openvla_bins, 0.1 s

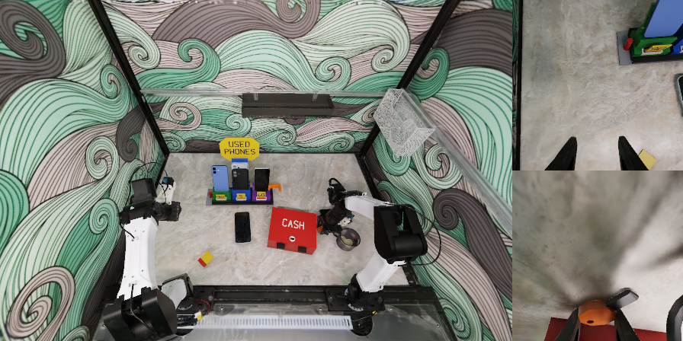R 287 262 927, -27 66 71, 22 75 -62, 30. L -309 146 784, 3 13 99, 100 5 -3, 40. Camera 894, 1 -64 -77

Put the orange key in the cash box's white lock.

128 128 128 128 128 128 67 128 128 128 128 128 128 109
